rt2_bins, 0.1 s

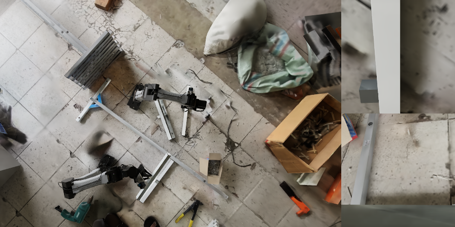R 334 -147 222, 85 0 -52, -15 -96 -25, 17. L 376 397 105, 3 0 -100, 95 30 3, 62. Camera 326 233 1392, -3 4 -100, 91 42 -1

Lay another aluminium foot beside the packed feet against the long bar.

0 126 122 126 127 147 128 255 128 128 128 129 128 128 87
